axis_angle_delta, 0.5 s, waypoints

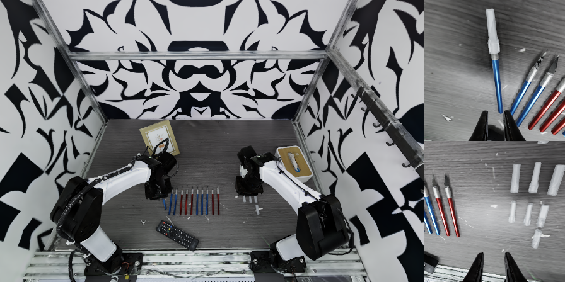R 233 -188 96, 1 16 -99, 0 -99 -16, 23. L 241 158 51, -2 4 -100, 25 -97 -4, 20. Camera -121 -45 885, 63 -2 -78, -2 -100 1

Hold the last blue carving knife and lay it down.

right position: 3.7 7.2 2.9; rotation: 1.00 0.05 -0.04 10.1; gripper: 2.3
left position: 0.1 0.0 -1.5; rotation: -0.44 -0.22 0.87 4.7; gripper: 2.1
